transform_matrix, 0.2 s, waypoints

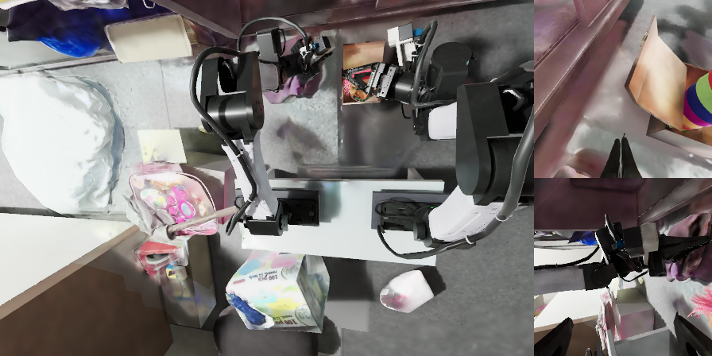R 319 -13 272, 30 91 -28, -6 -27 -96, 91. L 394 58 108, 23 -77 -59, -94 -33 6, 0. Camera 280 -3 958, -27 29 -92, -7 -96 -28
right matrix: 0.951 -0.064 0.302 0.319 -0.307 -0.274 0.911 -0.013 0.025 -0.960 -0.281 0.272; gripper: 0.091
left matrix: 0.243 -0.943 0.228 0.394 -0.541 -0.327 -0.775 0.058 0.805 0.065 -0.589 0.108; gripper: 0.000

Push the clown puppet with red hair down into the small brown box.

right matrix: 0.950 -0.073 0.303 0.319 -0.311 -0.275 0.910 -0.014 0.017 -0.959 -0.284 0.269
left matrix: 0.241 -0.943 0.229 0.394 -0.541 -0.326 -0.775 0.057 0.806 0.063 -0.589 0.108
